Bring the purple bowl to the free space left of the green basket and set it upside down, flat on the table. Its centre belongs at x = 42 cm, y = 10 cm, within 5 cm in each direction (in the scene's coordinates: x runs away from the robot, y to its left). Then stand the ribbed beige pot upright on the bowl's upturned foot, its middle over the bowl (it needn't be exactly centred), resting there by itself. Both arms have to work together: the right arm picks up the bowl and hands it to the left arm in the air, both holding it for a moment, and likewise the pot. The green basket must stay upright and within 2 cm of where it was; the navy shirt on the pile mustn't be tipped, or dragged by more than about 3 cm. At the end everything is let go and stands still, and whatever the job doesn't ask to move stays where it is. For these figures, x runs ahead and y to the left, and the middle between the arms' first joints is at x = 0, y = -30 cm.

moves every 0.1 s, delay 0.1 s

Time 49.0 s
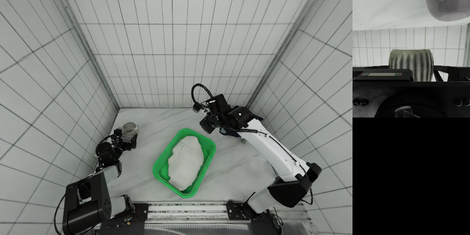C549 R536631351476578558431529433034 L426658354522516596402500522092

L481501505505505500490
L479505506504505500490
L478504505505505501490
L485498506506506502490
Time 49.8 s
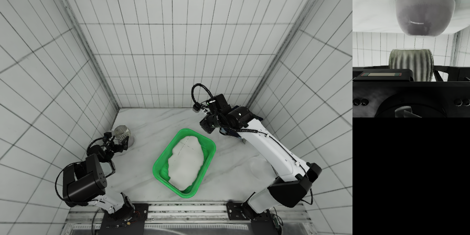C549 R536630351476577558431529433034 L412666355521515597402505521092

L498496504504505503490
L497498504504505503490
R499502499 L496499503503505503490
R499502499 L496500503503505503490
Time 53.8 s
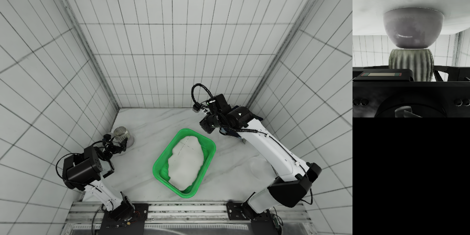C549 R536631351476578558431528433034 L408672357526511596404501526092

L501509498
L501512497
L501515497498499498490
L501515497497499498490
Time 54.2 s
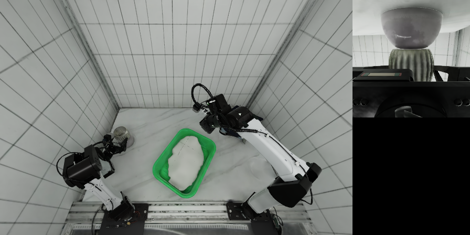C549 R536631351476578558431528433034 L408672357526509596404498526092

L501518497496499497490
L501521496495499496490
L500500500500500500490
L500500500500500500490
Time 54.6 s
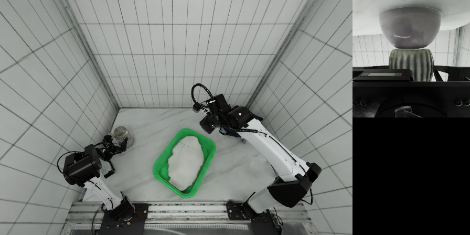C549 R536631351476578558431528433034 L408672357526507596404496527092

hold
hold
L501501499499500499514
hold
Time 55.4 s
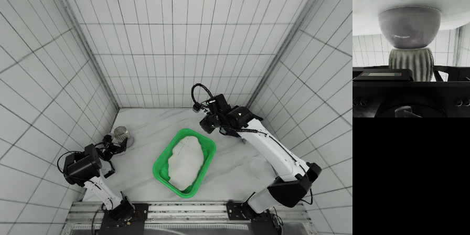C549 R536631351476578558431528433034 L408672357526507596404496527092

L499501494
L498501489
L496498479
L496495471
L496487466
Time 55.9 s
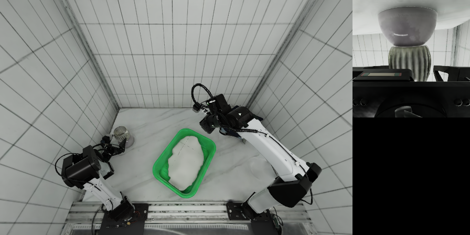C549 R536631351476578558431528433034 L406670354525507597403495525092

L498482465
L501479471498503499500
L504480476497504497500
L507494486495504496500
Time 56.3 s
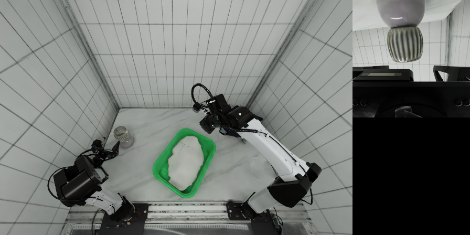C549 R536631351476578558431528433034 L402660344522504597403490523092

L507507492494504494500
L506516497494503493500
L504516498495502494500
L503513498496501495500
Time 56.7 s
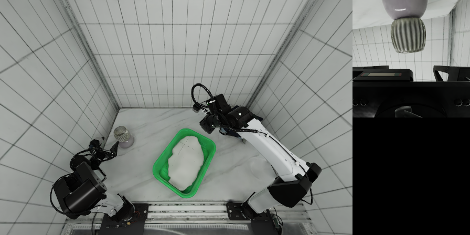C549 R536631351476578558431528433034 L403656342525505597404491525092

L503513498496501495500
L502512499496501496500
L501510499497501497500
L501505499
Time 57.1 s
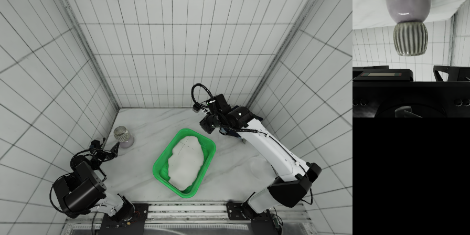C549 R536631351476578558431528433034 L404659342526507596404495526092

hold
hold
hold
hold
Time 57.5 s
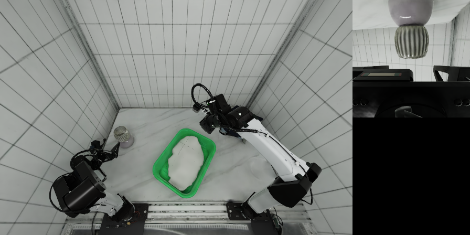C549 R536631351476578558431528433034 L404660341527508596404497527092

hold
hold
hold
hold
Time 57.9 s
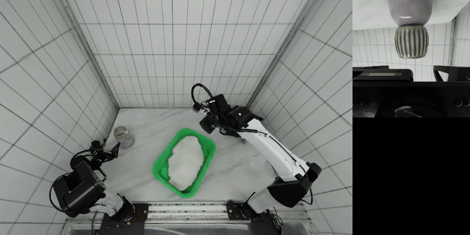C549 R536631351476578558431528433034 L404660341527508596404497527092

hold
hold
hold
hold
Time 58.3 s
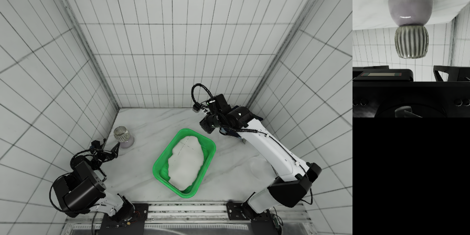C549 R536631351476578558431528433034 L404660341527508596404497527092

hold
hold
hold
hold
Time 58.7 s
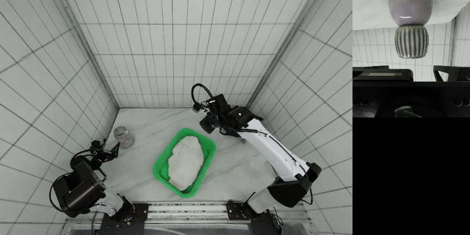C549 R536631351476578558431528433034 L404660341527508596404497527092

done
